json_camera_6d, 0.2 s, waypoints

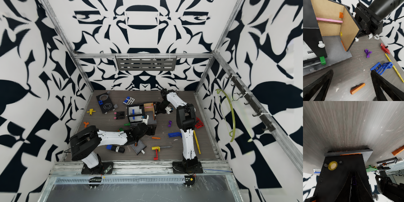R 42 106 957, -49 65 58, 14 71 -69, 9. L -10 190 863, 48 -20 85, 87 5 -48, 91. Camera 891, 1 -63 -77
{"right": {"position": [0.042, 0.106, 0.957], "rotation": [0.862, 0.259, 0.436, 0.135, 0.711, -0.690], "gripper": 0.009}, "left": {"position": [-0.010, 0.190, 0.863], "rotation": [-0.051, -0.979, -0.197, 0.874, 0.052, -0.483], "gripper": 0.091}}

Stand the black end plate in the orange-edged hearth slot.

{"right": {"position": [0.043, 0.104, 0.959], "rotation": [0.861, 0.259, 0.438, 0.133, 0.717, -0.684], "gripper": 0.000}, "left": {"position": [-0.009, 0.190, 0.863], "rotation": [-0.051, -0.979, -0.199, 0.874, 0.052, -0.483], "gripper": 0.091}}
